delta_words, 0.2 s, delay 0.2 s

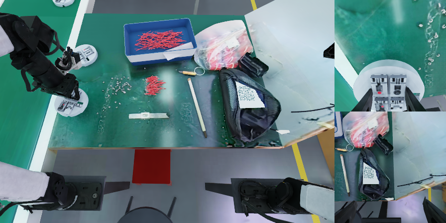R 368 246 230, 1 88 47, 100 -1 -1, 92. L -321 475 257, 1 100 -3, 97 -2 -26, 43. Camera 553, 0 92 39, 100 0 0

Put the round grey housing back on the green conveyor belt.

R right 0 tipaway 0 L left 133 up 5 away 17 tipaway 1 ccw 16 tipleft 1 close 43
